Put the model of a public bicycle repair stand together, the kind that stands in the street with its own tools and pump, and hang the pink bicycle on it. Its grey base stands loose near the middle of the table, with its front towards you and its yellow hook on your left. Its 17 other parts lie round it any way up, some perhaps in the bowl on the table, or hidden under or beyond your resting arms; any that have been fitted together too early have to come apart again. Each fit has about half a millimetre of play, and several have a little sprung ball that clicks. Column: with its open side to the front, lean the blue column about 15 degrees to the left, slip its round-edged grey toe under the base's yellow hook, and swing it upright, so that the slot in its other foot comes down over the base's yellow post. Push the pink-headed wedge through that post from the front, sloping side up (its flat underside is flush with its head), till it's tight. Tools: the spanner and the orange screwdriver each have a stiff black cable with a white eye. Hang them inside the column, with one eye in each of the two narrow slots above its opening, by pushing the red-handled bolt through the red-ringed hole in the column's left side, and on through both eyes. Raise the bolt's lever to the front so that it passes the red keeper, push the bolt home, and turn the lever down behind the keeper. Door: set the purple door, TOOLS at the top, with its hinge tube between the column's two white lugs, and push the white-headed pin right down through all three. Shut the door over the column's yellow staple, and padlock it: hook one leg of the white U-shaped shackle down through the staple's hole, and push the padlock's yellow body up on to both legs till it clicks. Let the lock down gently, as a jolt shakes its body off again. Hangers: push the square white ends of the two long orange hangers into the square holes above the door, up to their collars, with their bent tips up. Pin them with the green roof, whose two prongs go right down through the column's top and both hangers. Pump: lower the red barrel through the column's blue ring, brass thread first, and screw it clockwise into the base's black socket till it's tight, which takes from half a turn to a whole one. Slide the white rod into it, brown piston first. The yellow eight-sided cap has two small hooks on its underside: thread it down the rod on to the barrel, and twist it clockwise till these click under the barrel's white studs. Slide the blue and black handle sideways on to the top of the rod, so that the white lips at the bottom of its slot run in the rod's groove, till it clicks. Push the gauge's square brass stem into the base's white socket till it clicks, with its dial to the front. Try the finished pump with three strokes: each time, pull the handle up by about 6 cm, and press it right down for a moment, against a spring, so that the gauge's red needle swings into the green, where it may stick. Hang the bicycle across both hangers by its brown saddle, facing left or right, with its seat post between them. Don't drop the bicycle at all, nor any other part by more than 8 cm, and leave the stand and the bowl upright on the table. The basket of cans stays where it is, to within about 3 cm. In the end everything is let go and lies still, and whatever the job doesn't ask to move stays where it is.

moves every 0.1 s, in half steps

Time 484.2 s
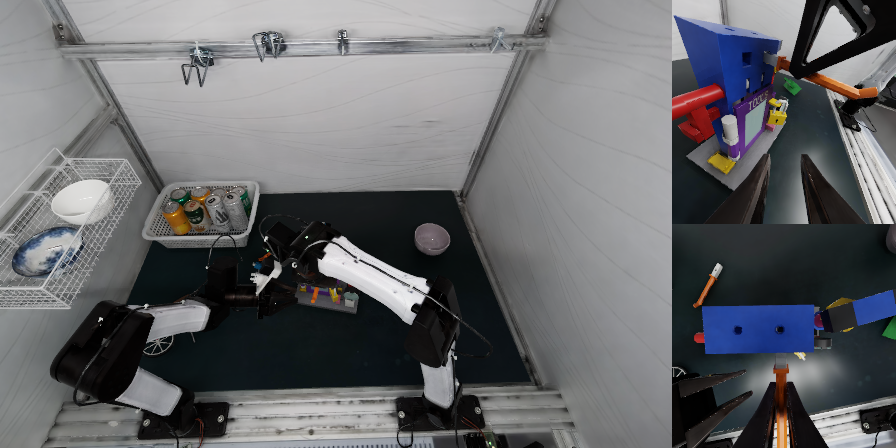C550 R489673354508593537598499480009 L472688348596522516522474406030

R503500524
R505500524500498498500
R502500518
R502500512
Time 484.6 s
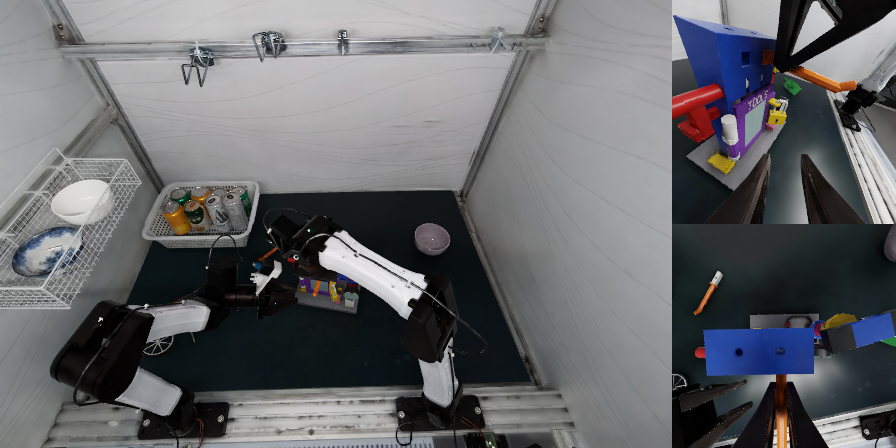C550 R490673358509592537598499480009 L472688348596522516522474406030

R501500504
hold
hold
hold
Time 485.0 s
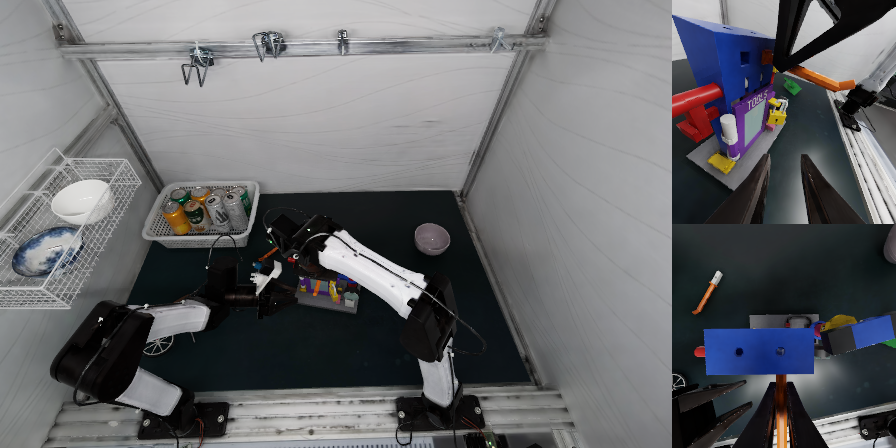C550 R490673358509592537598498481010 L472688348596522516522474406030

hold
hold
hold
hold
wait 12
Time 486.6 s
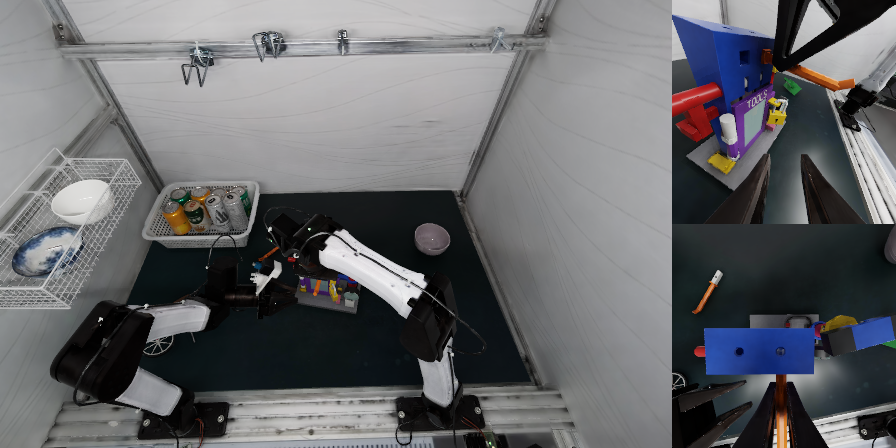C550 R490673358509593537598498481010 L472688348596522516522474406030

R500500500500502502514 L487512510501496506500
R500500500500502502513 L476524517502492512500
R499496494498500500508 L449534543507482519494
R498492482497496496500 L428536566511472523494
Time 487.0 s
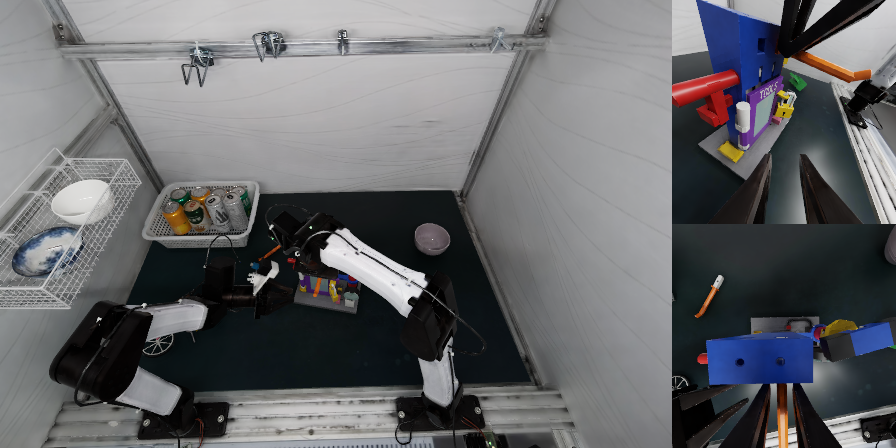C550 R490673360508592538598500480022 L468691351594527521528475407026

R485476482502490502500 L404536594518462526500
R478466485507482505500 L392536608520456530500
R474450483518468512500 L387540618520454532500
R469434482527456519500 L387544620518454532500
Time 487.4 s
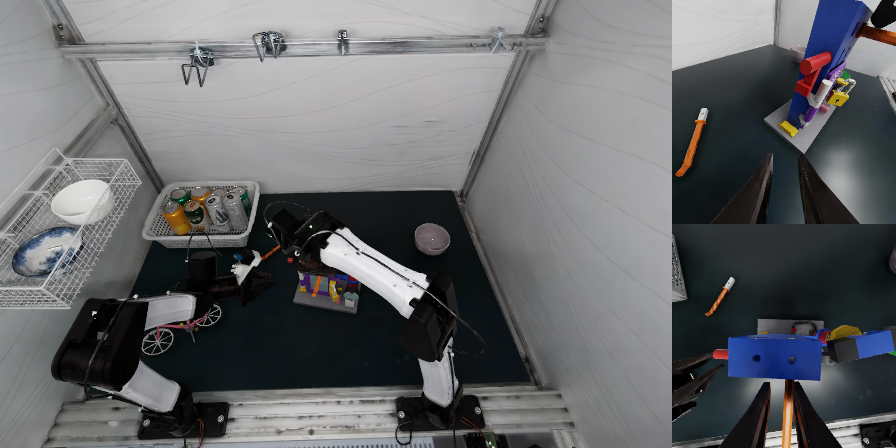C550 R488670360503591542599502488022 L451696366582536545552487415025

R480420468538444525500 L401550621516460528500
R489412463544434528500 L412552621514462526500
R494420456548426528500 L435548614513470522500
R490428459550420529500 L448540606513474518500
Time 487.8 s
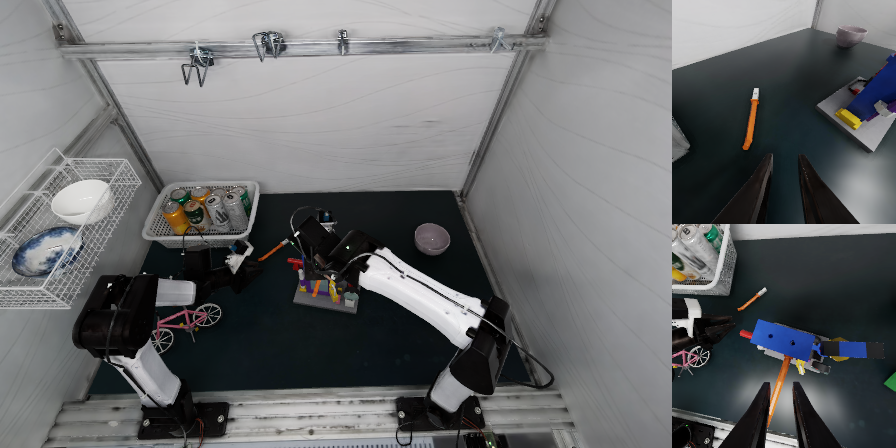C550 R491661355481580556598511518022 L439706383568543559567495426025

R486450457552416527500 L470530589512484514500
R482462458556412527500 L484524575510488511500
R487480467560412524500 L496516557507494507500
R488490473562412526500 L502514544507496505500
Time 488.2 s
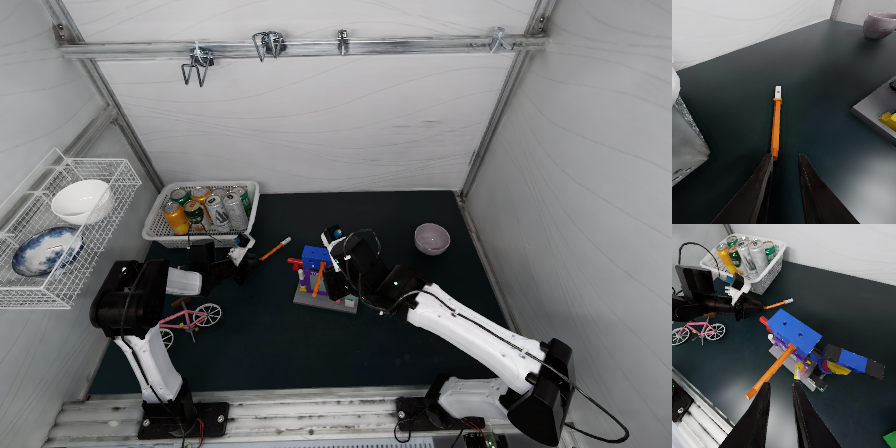C550 R495662351454565560584509554022 L436710392563545563571499430025

R502518488559418520500 L502510532505498503500
R514540496557422516500 L506508525
R521558503546436510500 L507504519
R521566503537446507500 L506502515
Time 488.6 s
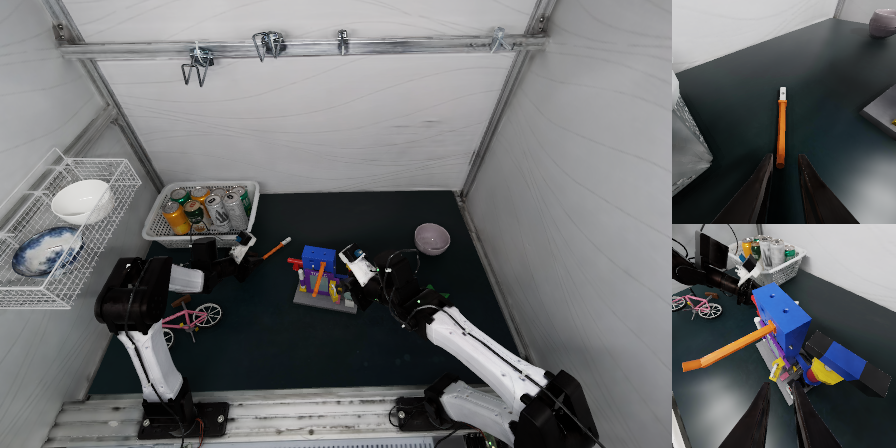C550 R505677355440555558568499573022 L436711395562545564572500430025

R505544495527456508500 L504504512
R497530494517466508500 L504504512
R484502488514472510500 L503502510
R480490485512478511500 L501500508
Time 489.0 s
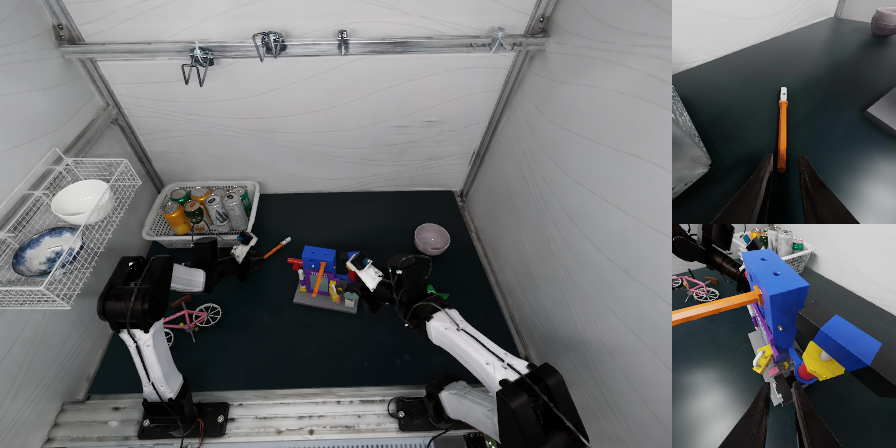C550 R509684357435552555561494579022 L437711396562545564572501430025

R477486479508480511500 L501498504
R479490479505484509500
R483492478503486508500
R485496480501488508500
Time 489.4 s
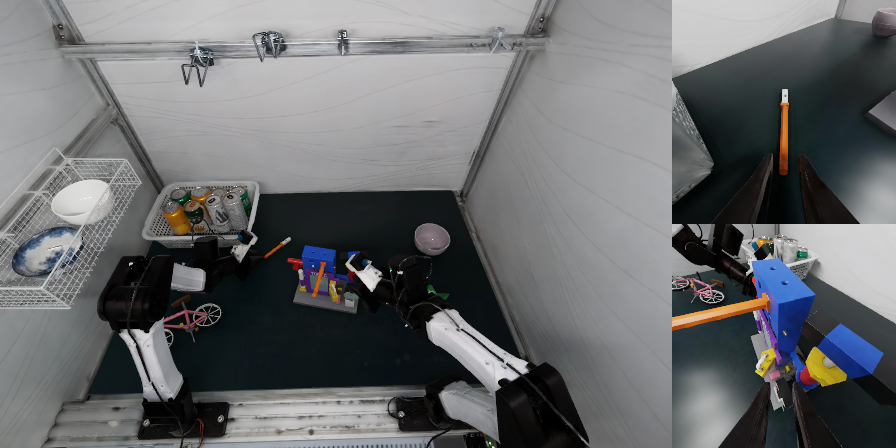C550 R508683357432550554559492581022 L437711396562545565572502430025

R487496482501490506500
R490492485501492506500
R493490493503496504500
R495494497
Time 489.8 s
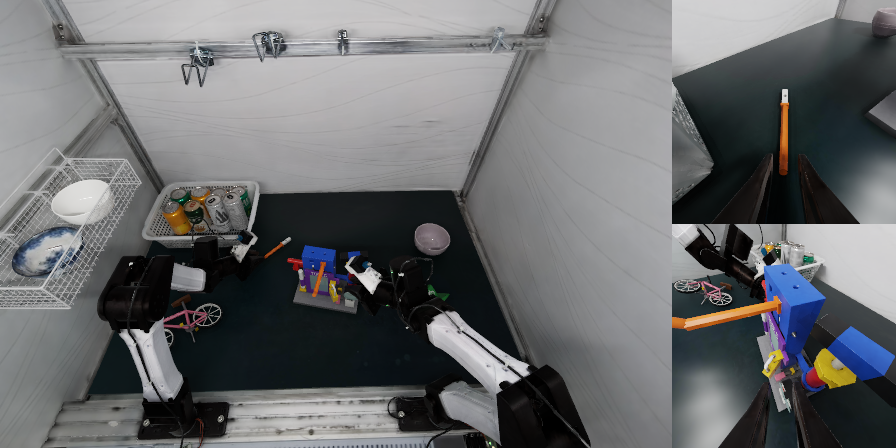C550 R507682355429548551555493583022 L437711396562545565572502430025

hold
hold
hold
hold
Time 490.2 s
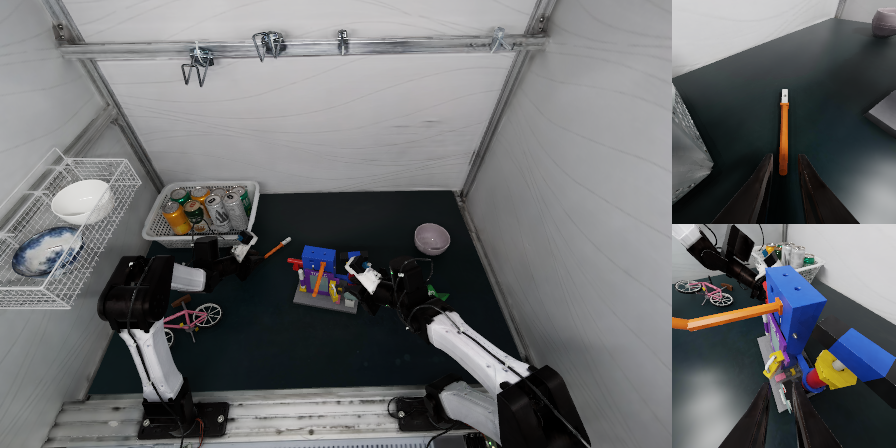C550 R506682354428547551555493583022 L437711396562545565572502430025

hold
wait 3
L508506511
L513512524500498498500
L525518537
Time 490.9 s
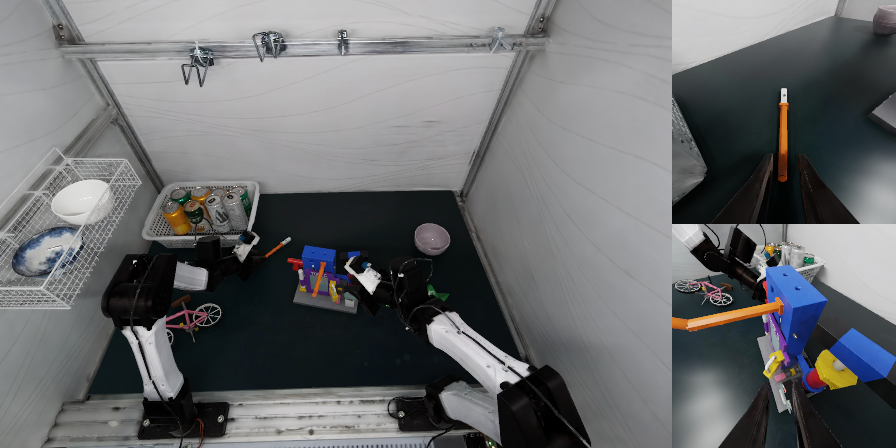C550 R506682355429548551555493583022 L438713398562545564571501430025

L532520544500498498500
L530514540
L523508533502498498500
L511500521
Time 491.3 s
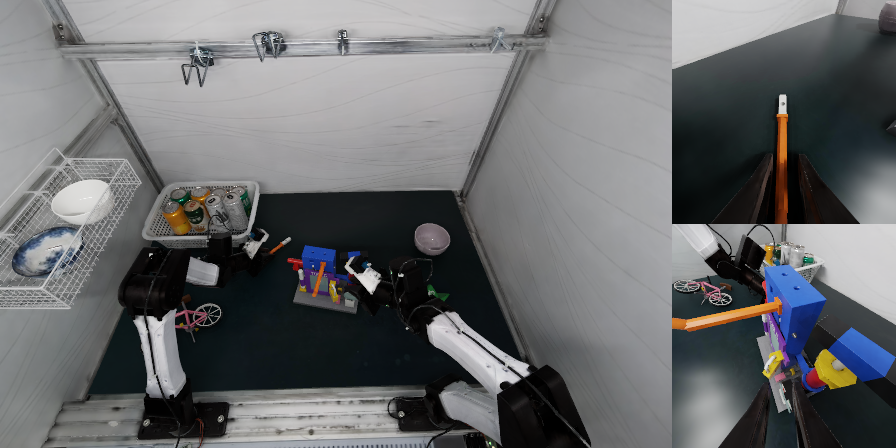C550 R506682355429548552556493583022 L444716403563545563571501429025

L504500514
L501500508
L499500508
L499500506
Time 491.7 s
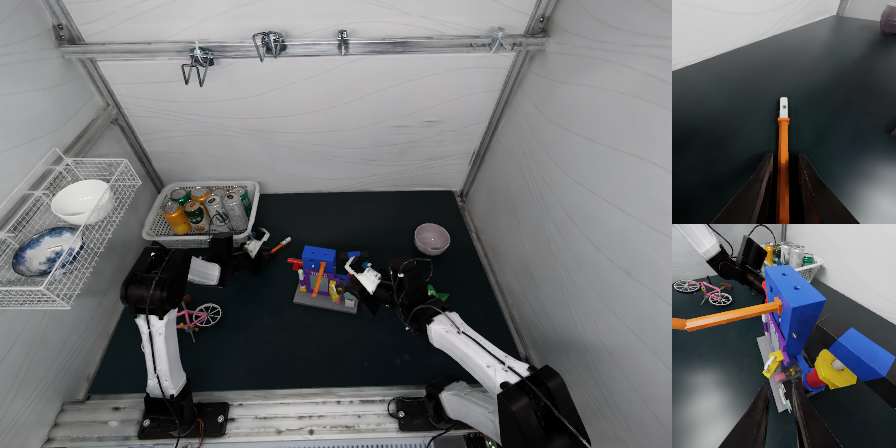C550 R506682355429548552556493583022 L444716404563544564571501429025

L499502504
L499502504
L499500504
L498502502498500500495
L498502502498500500495
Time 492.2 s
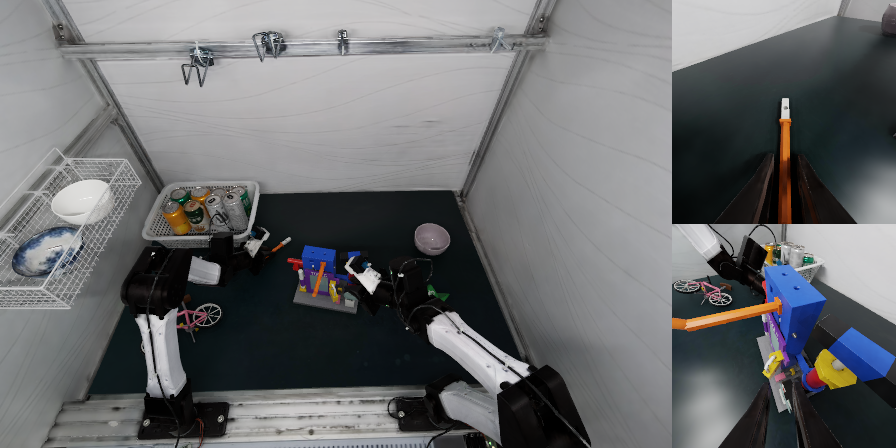C550 R506682355429548552556493583022 L444716404563544564571501430021

L498502500498500500491
L500502498498500500491
L498502498498500500492
L498502498498500500494
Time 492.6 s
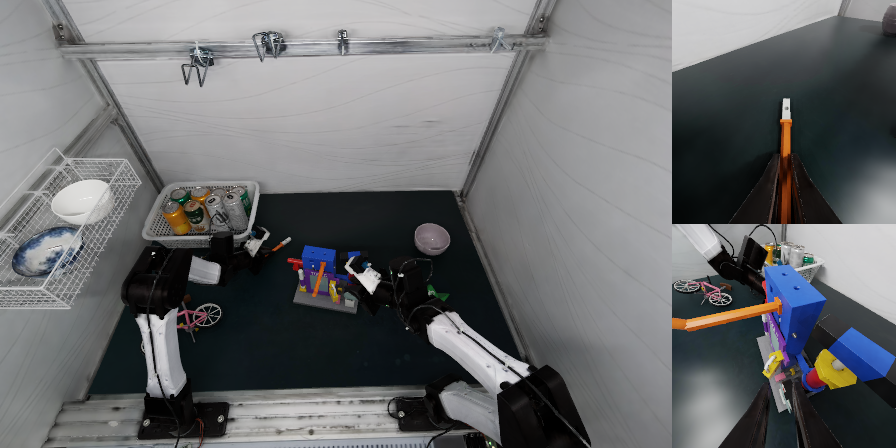C550 R506682355429548552556493583022 L444716405563544564571501430010

L500502498498500500495
L500502498500500500495
L500500498500500500495
L500502498500500500506
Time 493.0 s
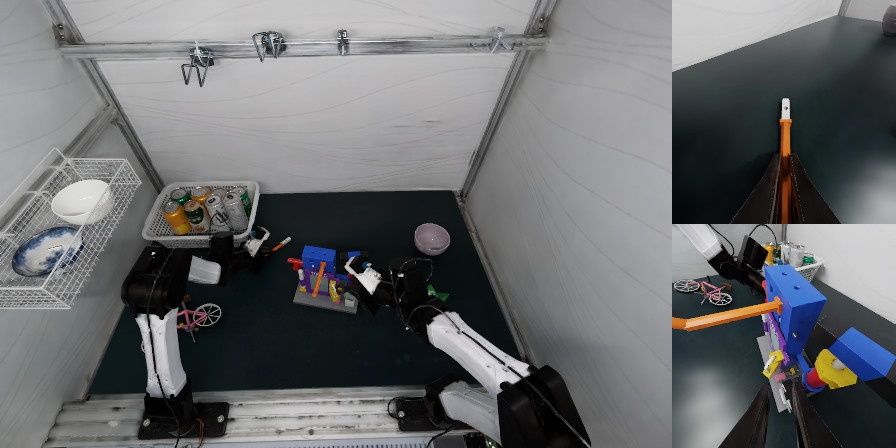C550 R506682355429548552556493583022 L444716405563544564571501430009

hold
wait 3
L495498493
L490496489
L485488478
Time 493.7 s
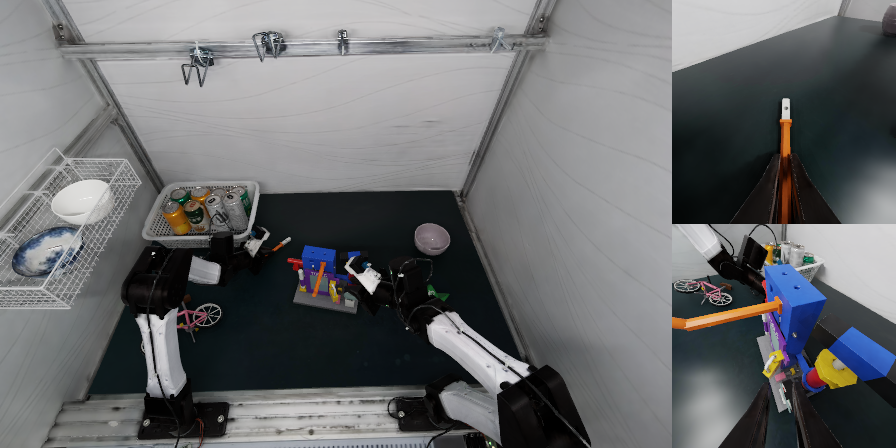C550 R506682355429548552556493583022 L444716404563544564571501430009

L481480466
L478466455500496500500
L474450455504494499500
L481432452508488499500
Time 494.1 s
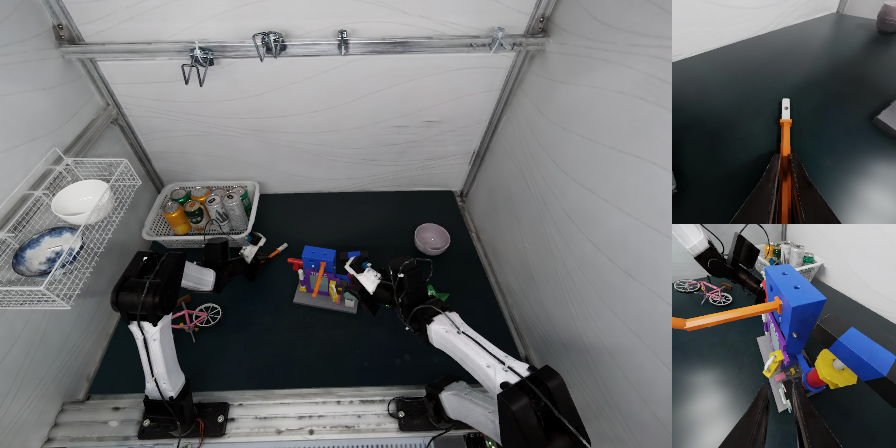C550 R506682355429548552556493583022 L442715397561546564572499431009

L488414457514482498500
L499400448518474498500
L508390442520470497500
L519382435520466499500
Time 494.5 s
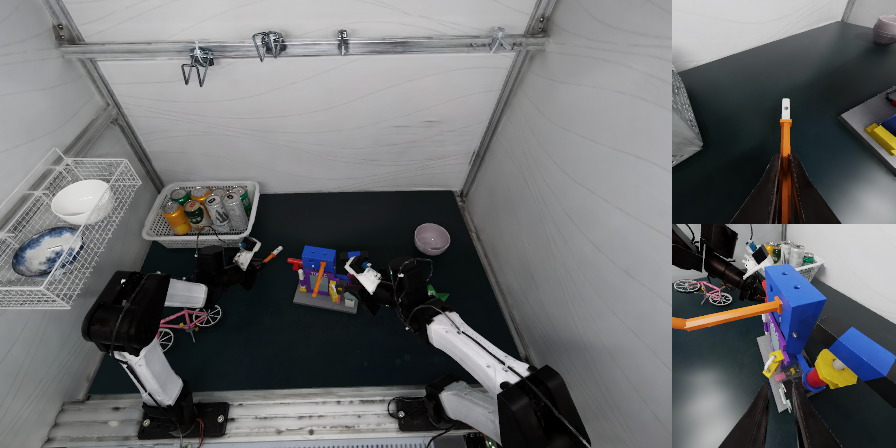C550 R506682355429548552556493583022 L441707387555546570578500438009

L517378433520462499500
L511378432520456499500
L504388427516452498500
L504392425512450498500
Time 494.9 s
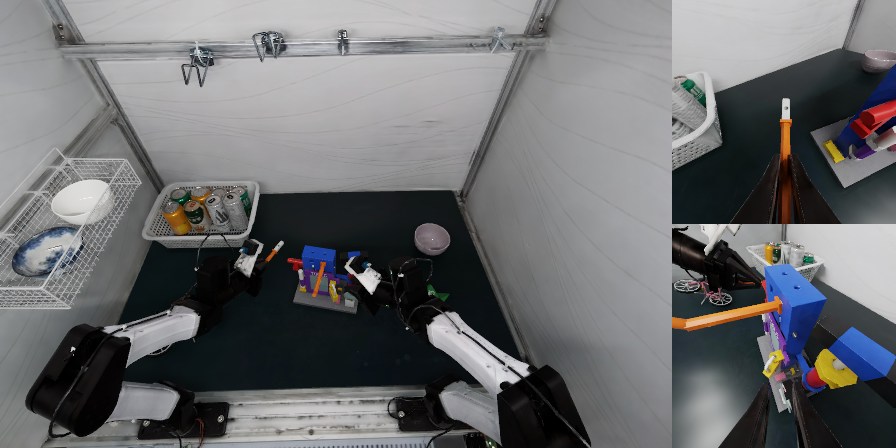C550 R506682355429548552556493583022 L450684372543535583587508451009

L502396423510448497500
L503406421505448495500
L505412421501446494500
L511428422495448493500
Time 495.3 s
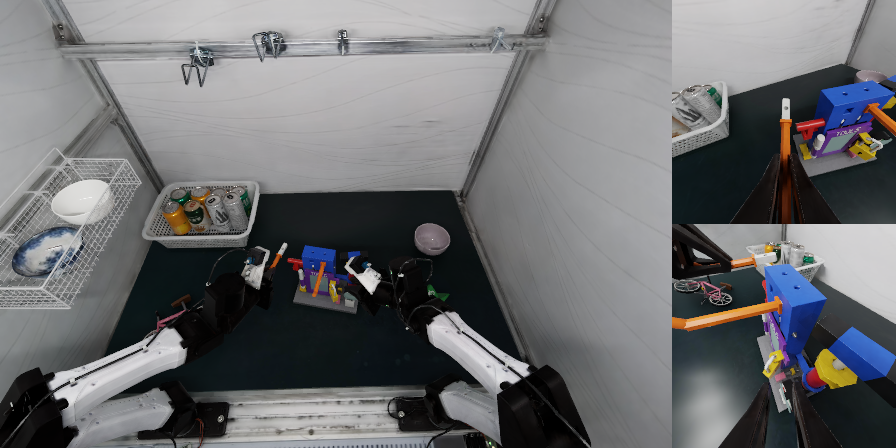C550 R506682355429548552556493583022 L459670357532532589593507464009

L513444417491450493500
L521474416485456494500
L531496417481462495500
L541516432479472497500
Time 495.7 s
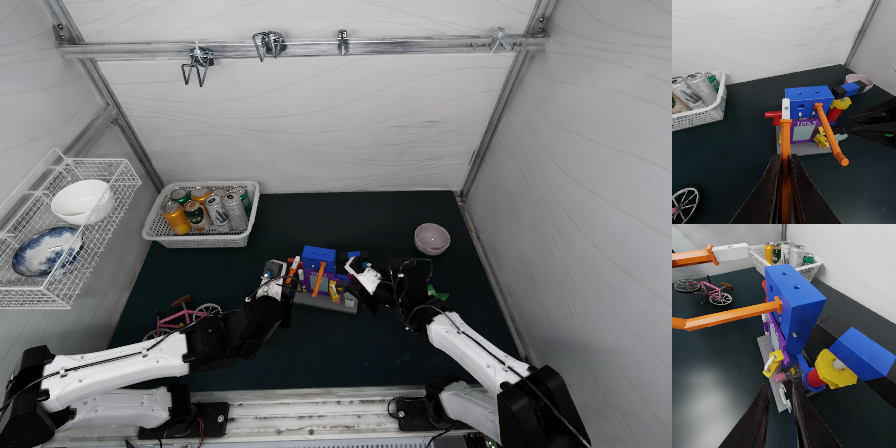C550 R506682355429548552556493583022 L471665342524539589596502473009

L545520445481478497500
L531518478489482495500
L522512501493484495500
L506506525499486496500
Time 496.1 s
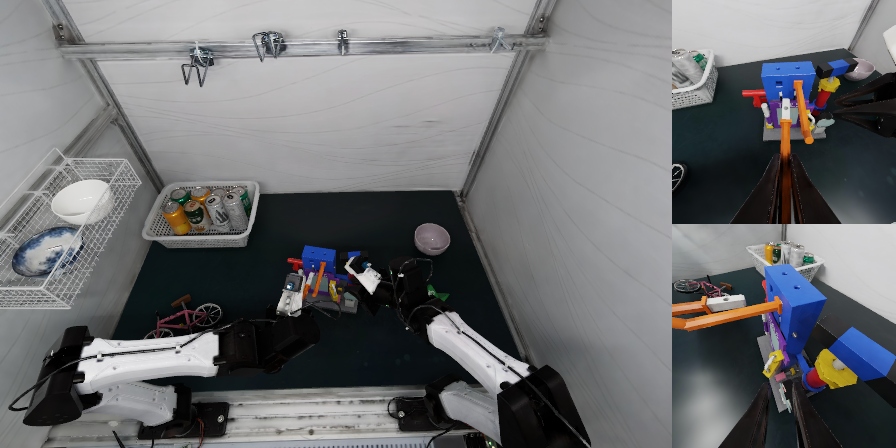C550 R506682355429548552556493583022 L479672336519547586597502477009

L499496538501488496500
L495488539503488495500
L498484533503492494500
L503480520505496493500
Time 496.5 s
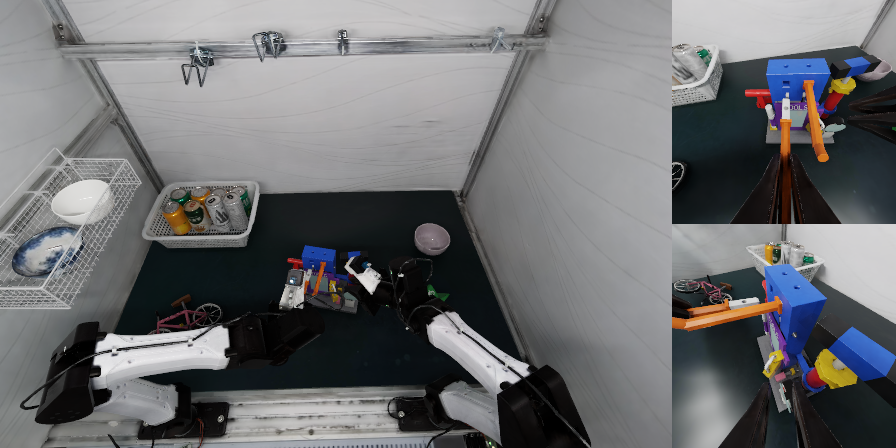C550 R506682355429548552556493583022 L478674341514548586598502482009

L504478514505498493500
L503478510505498495500
L501480508503498495500
L501480508
L501480508
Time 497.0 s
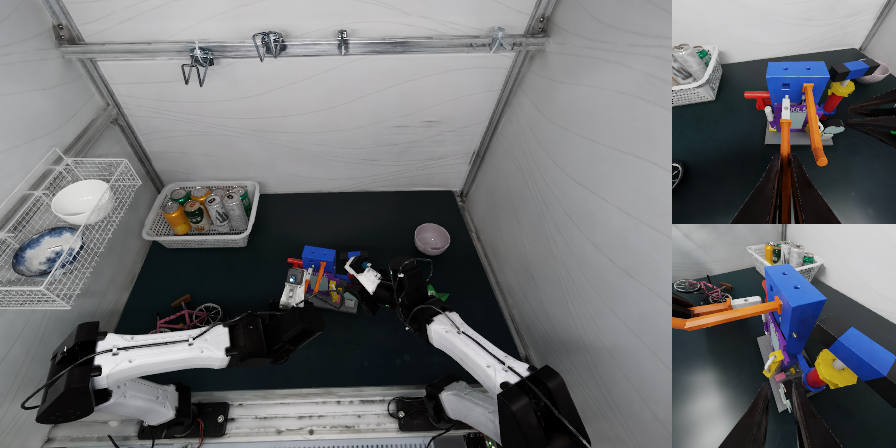C550 R506682355429548552556493583022 L479674341515548587598501482009

L501482508
L499486506
L499490504
L498494502
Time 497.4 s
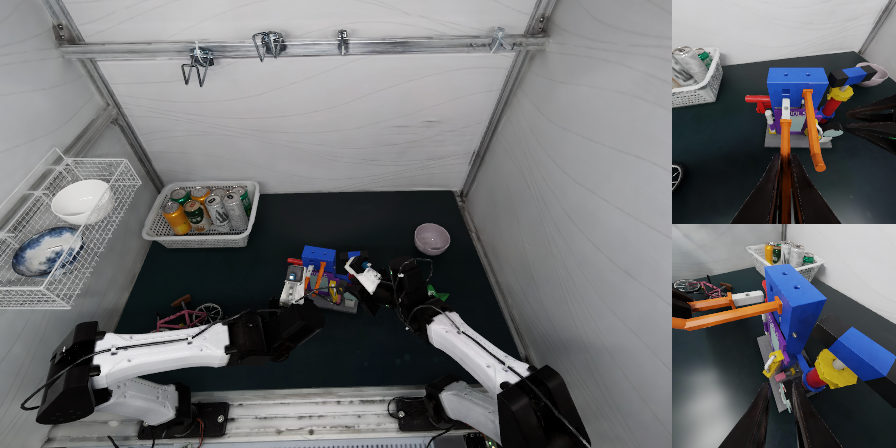C550 R506682355429548552556493583022 L479672342515547587599501483009

L498494500
L498494500
L498496500
L498496500
L498496500
L498496500
L498496500
L498496500
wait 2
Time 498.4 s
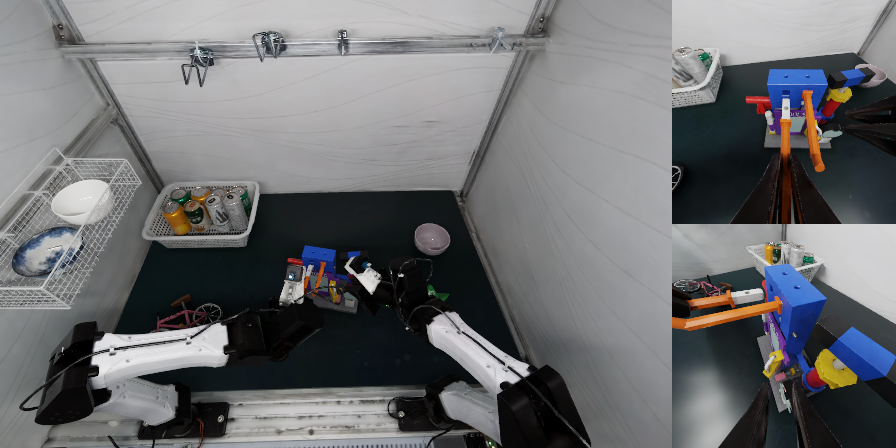C550 R506682355429548552556493583022 L479672342515547587599500483009

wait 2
L502498502
L505498503502502498500
L505498507
L504500512
L501504510
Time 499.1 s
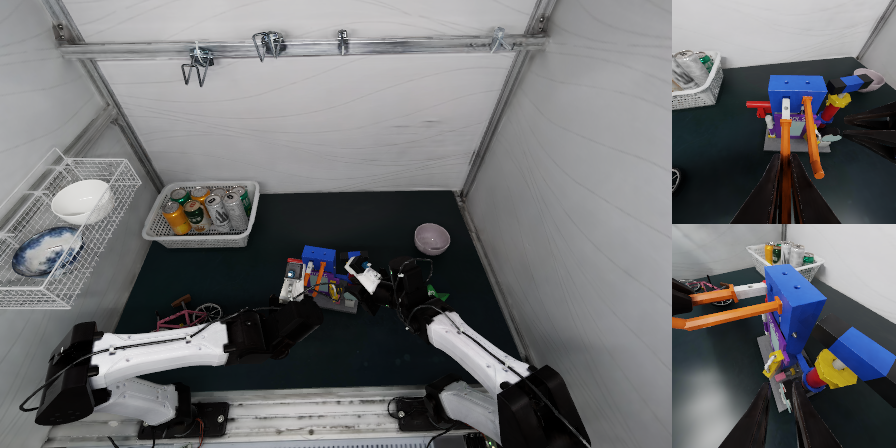C550 R506682355429548552556493583022 L479670344515545588599499483009

L501506506
L502508500
L504510497
L504512497
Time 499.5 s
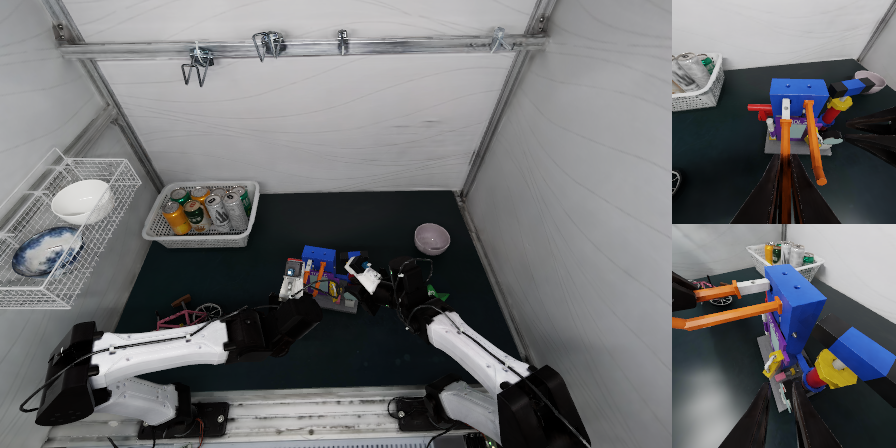C550 R506682355429548552556493583022 L479670345515544588599499484009

L503512495
L501512496
L501512496
L499510496
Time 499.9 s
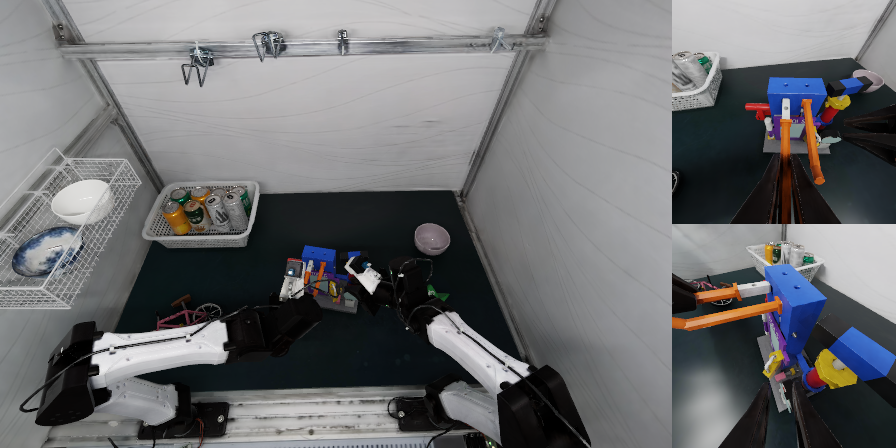C550 R506682355429548552556493583022 L479670344516545588598499482009

L498508498
L498506498
L498504500
hold
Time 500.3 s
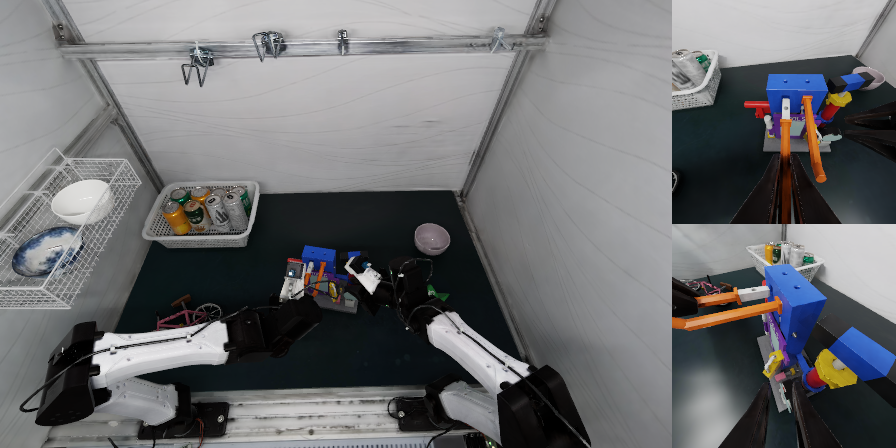C550 R506682355429548552556493583022 L479671344516546587598499482009

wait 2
L500498502
L503498504
L503498508
L503498510
L503498510
L505500507500498500500
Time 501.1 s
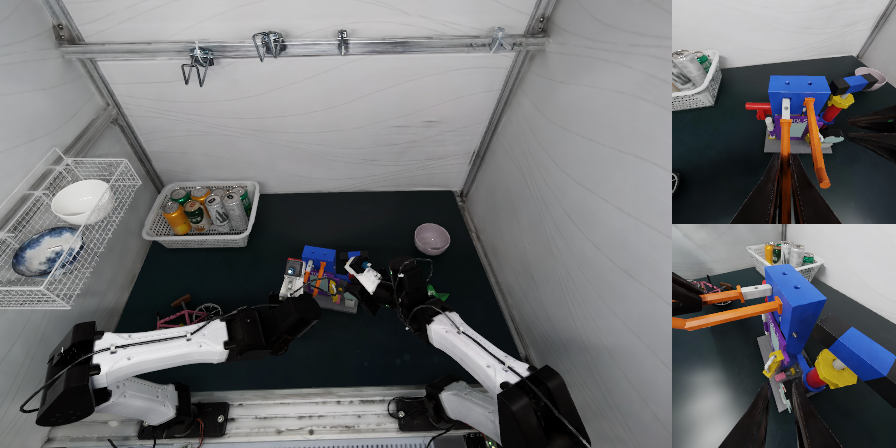C550 R506682355429548552556493583022 L479671345516546587598499482010

L505500505
L505500505
L505500505
L505500505
L505500505
L503498506
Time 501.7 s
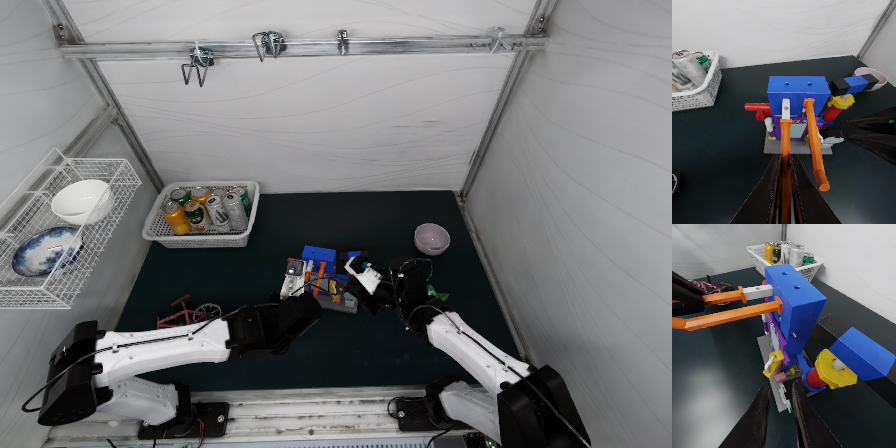C550 R506682355429548552556493583022 L479671346516546587598499483010

hold
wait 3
L504498501500502498500
L507498505
L508496515
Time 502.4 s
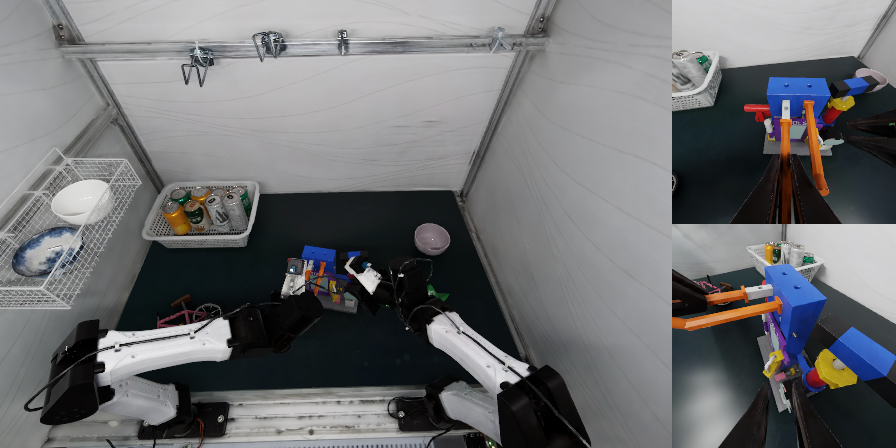C550 R506682355429548552556493583022 L480671347515546587599499483009

L509496523
L510496527
L510498529
L508498527
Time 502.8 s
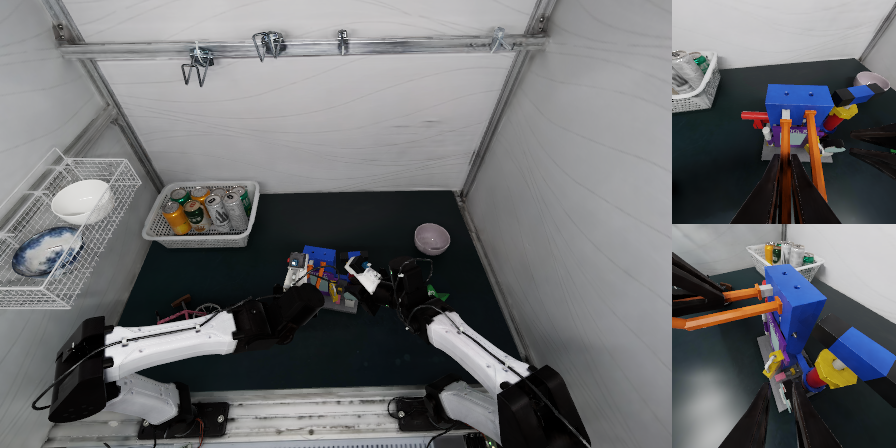C550 R506682355429548552556493583022 L480671351515546587599498484009

L506498527
L503500522500502502500
L502500516
L501500510
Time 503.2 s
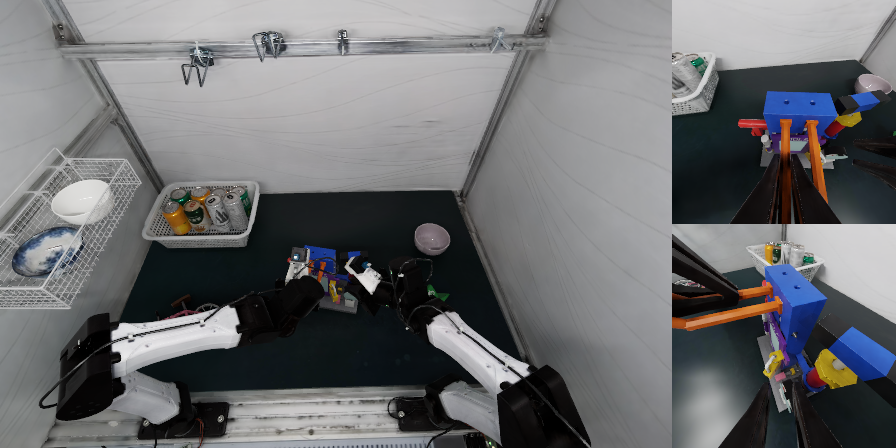C550 R506682355429548552556493583022 L481671354515546587599498484009

L501500506
hold
hold
hold
hold
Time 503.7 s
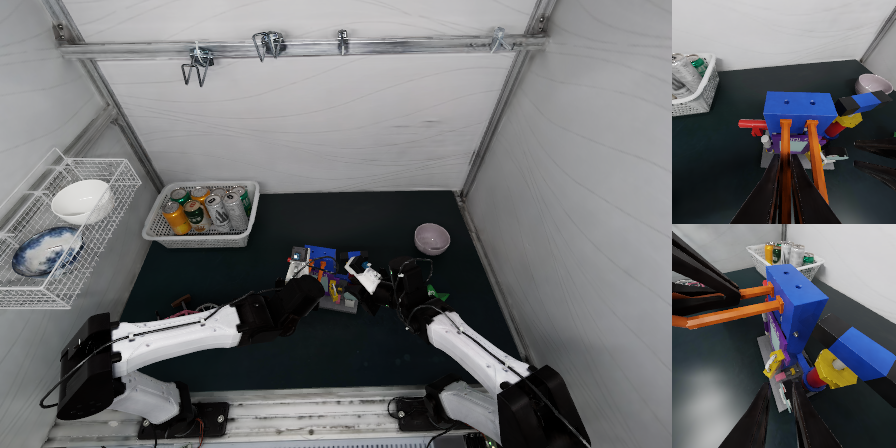C550 R506682355429548552556493583022 L481671354515546587599498484009

hold
hold
hold
hold
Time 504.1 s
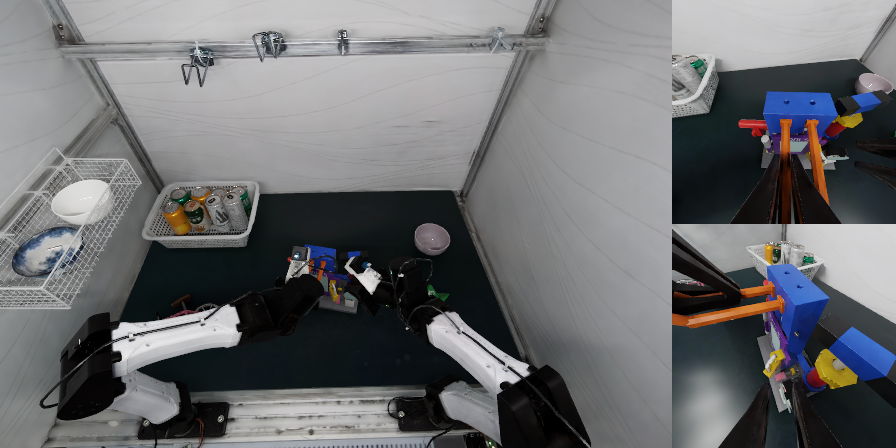C550 R506682355429548552556493583022 L481671355515546587599499483009

hold
R519524491490502489500 L502500498500500500514
R536548481481506476500 L503502495500500500506
R567558475471510462500 L501498494498502502500
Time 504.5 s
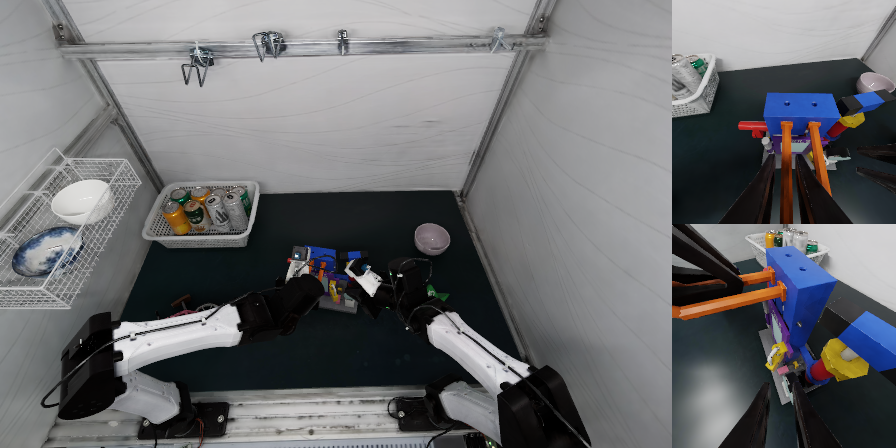C550 R508687352432555548555495583022 L481672355515547587599499483017

R591554473469516452500 L501494490496504503500
R623528485470520442500 L511476490495510497500
R644512488469522434500 L523460491494516489500
R661506498462520430540 L519444489494526475500
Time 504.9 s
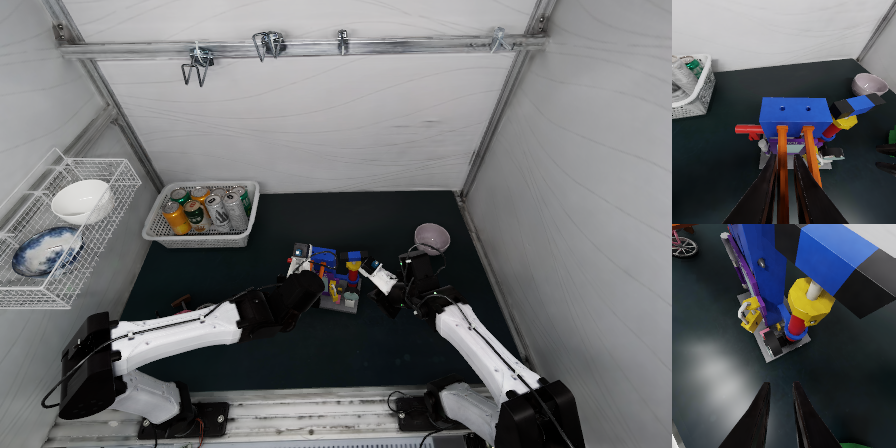C550 R525688353453575547563491577031 L482669355518548586598497481016

R669510499454518430540 L511432488493534463500
R667530499445514435531 L481428482493540450515
R663538498441510439511 L455436478495542448515
R645550496443506451505 L446460473499542452508
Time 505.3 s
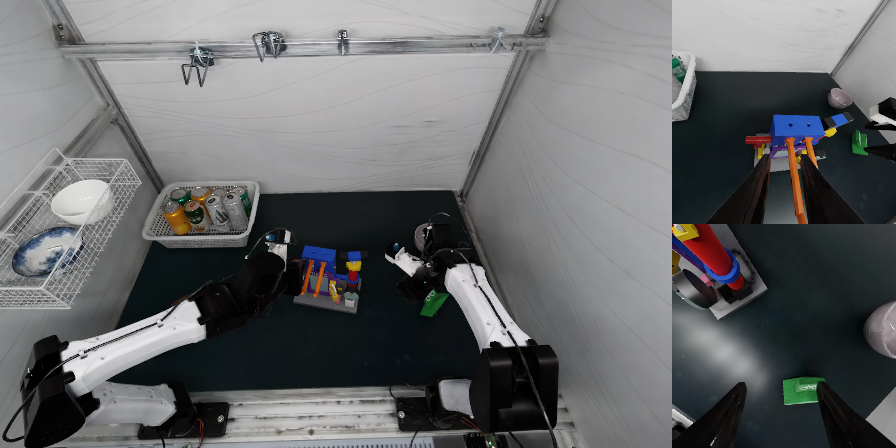C550 R548690358480592534569488572071 L476660357535544582593478472030

R629556498448502461500 L460468471506544453500
R600558494456500472500 L490498473506548457500
R578554495465500481500 L511520478504550459500
R549544491474498487500 L528558484498546468500
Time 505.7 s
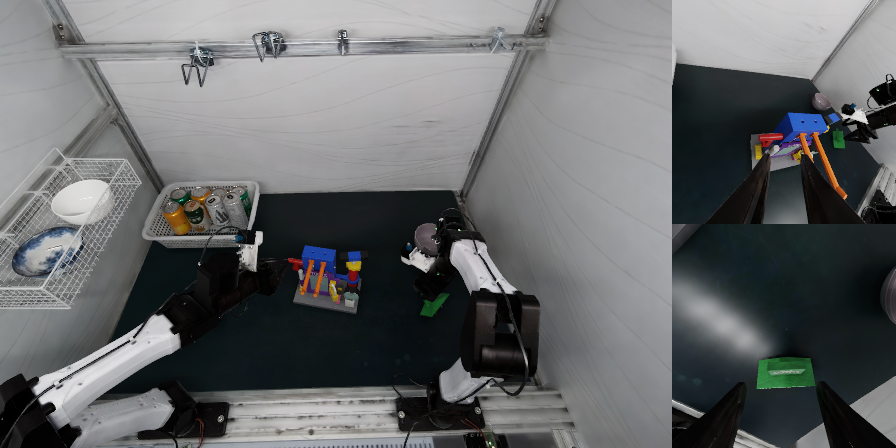C550 R565701360495599511570495572071 L466663357555535576581458460030

R533534489481498491500 L532582485492542475500
R520522487487498494500 L534580485492536483500
R516514488489498495500 L530566482492528487500
R514510486492500497500 L528520482500520488500
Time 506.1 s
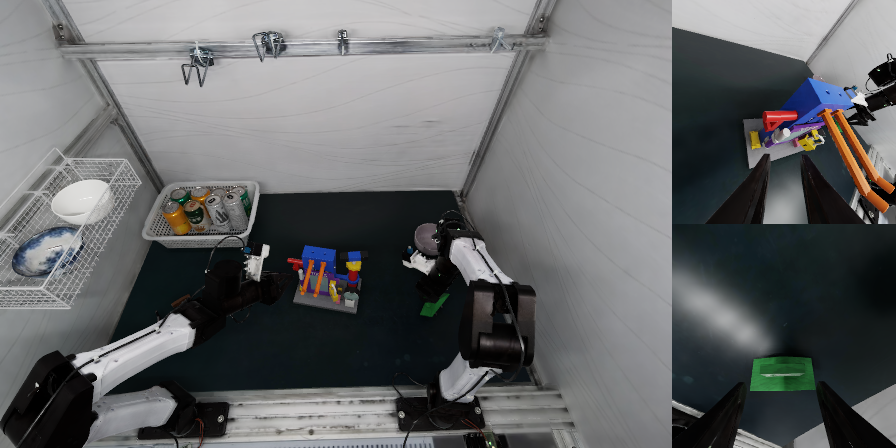C550 R567703360497600507569497573071 L467679357565539565575450456030

R512510486492500497500 L522492483504516487500
R512508486492502497500 L516482486507512489500
R510508484492500497500 L512488486503508492500
R510508484492500497500 L510494484503508494500
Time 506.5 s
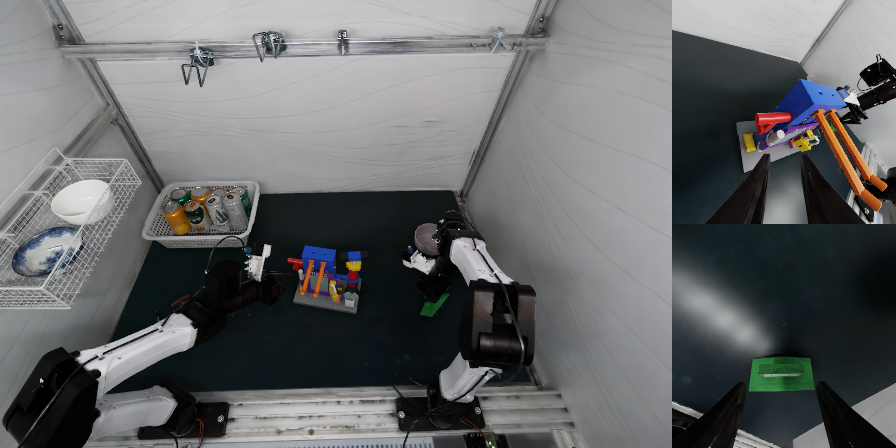C550 R567704360497600508568496573071 L469678357568536564572449452030

R510510484490500497500 L510496484501506496500
R510508484492502497500 L508498487501506496500
R506508487492502499500 L505496489
R503502490 L503494494
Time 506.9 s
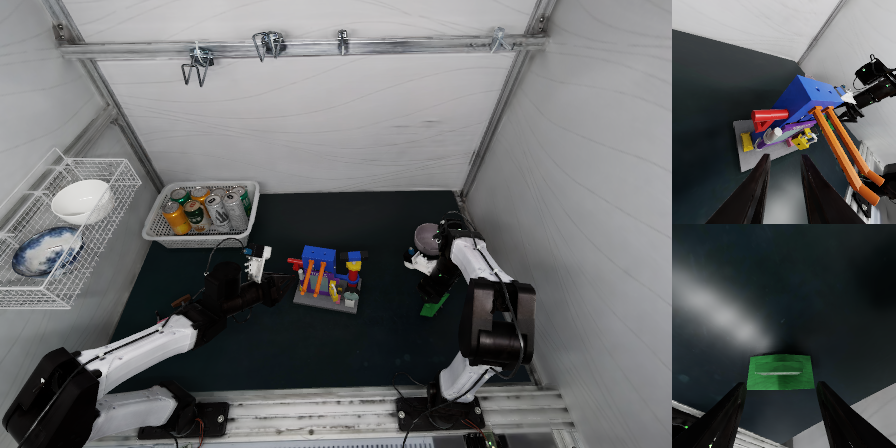C550 R568704359498600505569497572071 L469678356570535562570448451030

R501502492 L503494495
R499500496 L502496498
hold
hold
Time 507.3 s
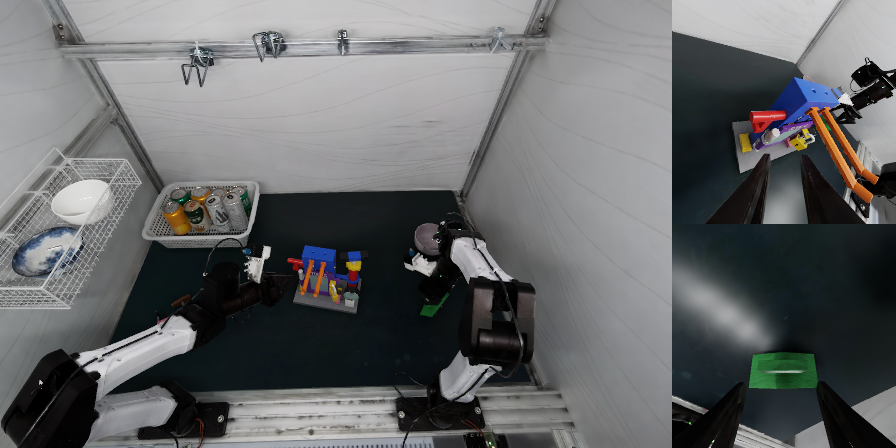C550 R568705358498600503569499572071 L469677356570534563569448450030

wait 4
R500510514506498499500
R499520524510498499500
R496538517508498499500
R495554505502498500500
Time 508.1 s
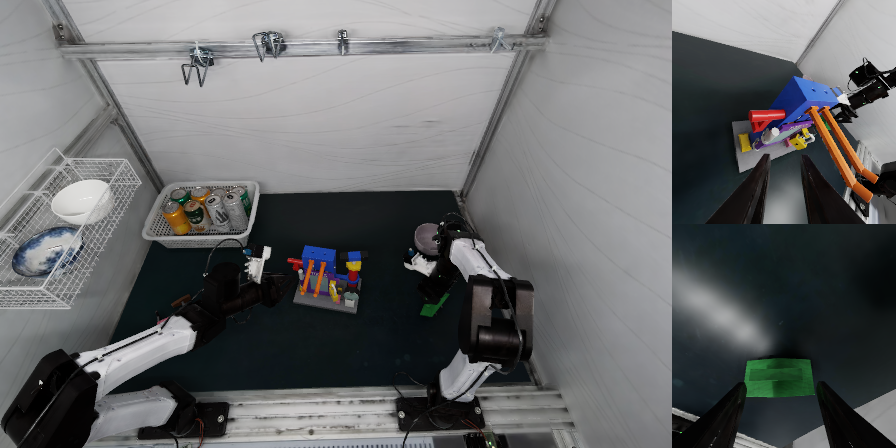C550 R568708359499600505569497572071 L469677356570534562569448450030

R493552495
R494542497498500500500
R494524501
R496516503
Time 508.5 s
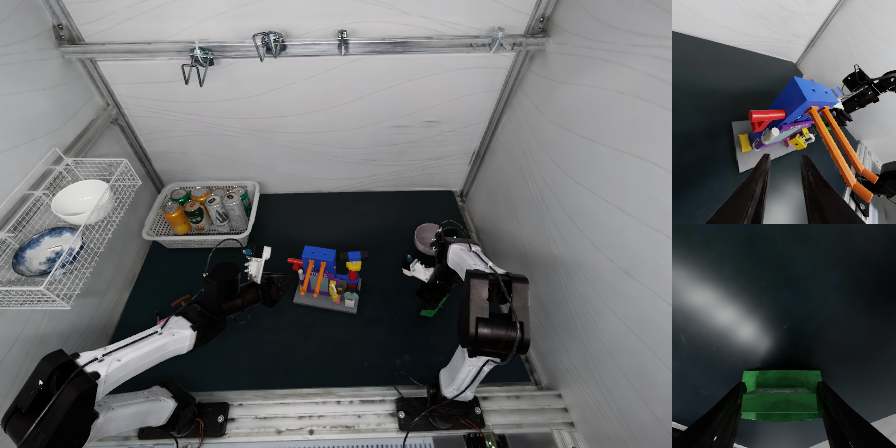C550 R568713358498600503569499572071 L469677356570534562569448450030

R496512501
R496510499
R496508499
R495508497
